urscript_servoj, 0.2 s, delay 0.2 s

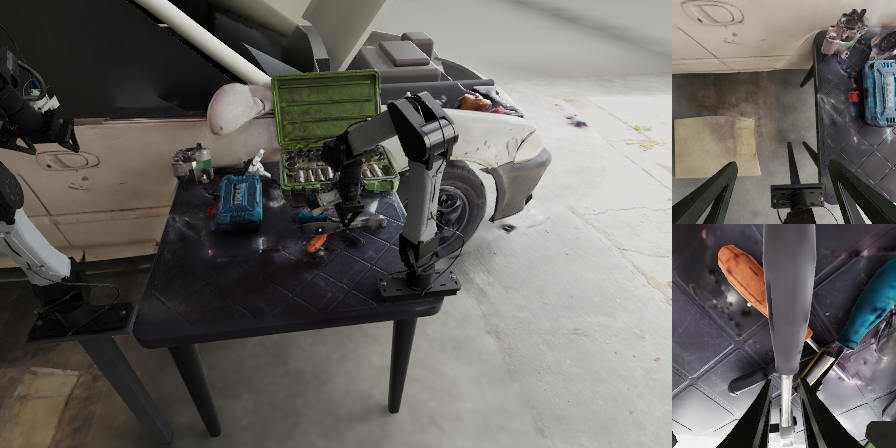R joints 29 94 56 -50 -5 -70, 232 -242 49, -2 10 -100, 99 15 -1, 30. L joints 12 78 98 -85 6 12, 273 431 309, 43 -1 -90, -2 -100 0, 92. Camera -593 -101 730, 76 -11 -64, -14 -99 0
servoj([0.5143, 1.6450, 0.9764, -0.8777, -0.0939, -1.2136]) # right
rq_move(173) # right
servoj([0.2102, 1.3534, 1.7026, -1.4821, 0.1018, 0.2113]) # left
rq_move(0) # left

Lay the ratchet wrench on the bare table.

servoj([0.4997, 1.6636, 0.9446, -0.8303, -0.0993, -1.2052]) # right
rq_move(174) # right
